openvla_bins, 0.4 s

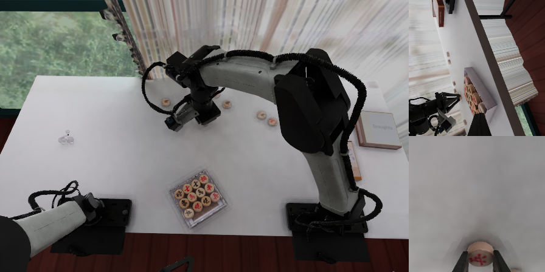R -4 -53 677, 2 40 91, -52 -78 35, 24. L -35 283 476, 61 -41 68, -31 66 68, 0. Camera 614, -1 -41 -91

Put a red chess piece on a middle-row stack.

128 144 88 128 128 128 48 128 128 128 128 128 128 0
